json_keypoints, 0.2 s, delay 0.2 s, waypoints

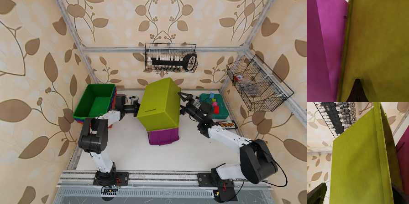R 383 -91 291, 75 66 5, -2 9 -100, 94. L 392 108 184, 24 -94 -22, 9 -20 97, 0. Camera -146 47 888, 65 2 -76, 1 -100 -1
{"right": {"points": [292.8, -169.9, 284.9, 383.7, -95.9, 347.3, 381.7, -85.4, 233.9]}, "left": {"points": [363.2, 221.8, 210.8, 393.3, 106.4, 194.2, 391.4, 110.4, 174.7]}}

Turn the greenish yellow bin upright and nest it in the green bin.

{"right": {"points": [293.1, -170.3, 284.8, 383.8, -96.0, 347.5, 381.6, -85.3, 233.8]}, "left": {"points": [363.9, 222.6, 214.6, 393.4, 107.1, 198.2, 391.9, 111.2, 178.7]}}
